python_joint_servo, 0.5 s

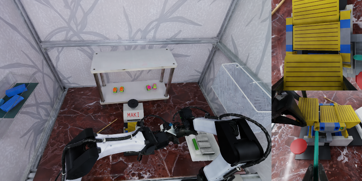R joints 5 92 39 -27 -59 -79, 233 -136 78, 0 87 -50, 100 0 -2, 7. L joints -69 112 83 -64 -30 -69, 196 6 90, 44 21 -87, 1 -97 -22, 76. Camera -116 22 828, 70 -4 -72, -6 -100 0
right.servo_j([0.093, 1.601, 0.677, -0.467, -1.033, -1.375])
right.gripper.move(0.007)
left.servo_j([-1.207, 1.950, 1.451, -1.112, -0.517, -1.204])
left.gripper.move(0.076)

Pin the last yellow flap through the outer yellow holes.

right.servo_j([0.093, 1.595, 0.675, -0.461, -1.033, -1.371])
right.gripper.move(0.000)
left.servo_j([-1.183, 1.811, 1.237, -0.816, -0.445, -1.176])
left.gripper.move(0.065)
